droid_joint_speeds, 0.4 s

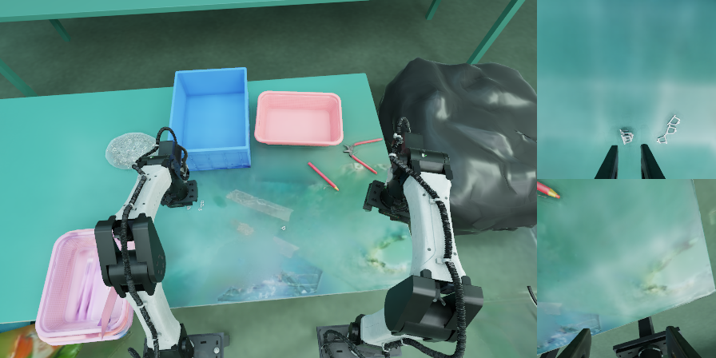R joints -14 97 91 -85 0 11, 292 -298 174, 0 1 -100, -42 -91 -1, 59. L joints 1 122 93 -60 0 -2, 408 238 35, 2 -1 -100, 6 -100 1, 19. Camera 47 -16 899, 44 -1 -90, -6 -100 -2

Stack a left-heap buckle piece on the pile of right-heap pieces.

[0.00, 0.00, 0.00, 0.00, 0.00, 0.00, 0.36, -0.10, 0.00, -0.02, -0.04, -0.02, 0.57, 0.81]
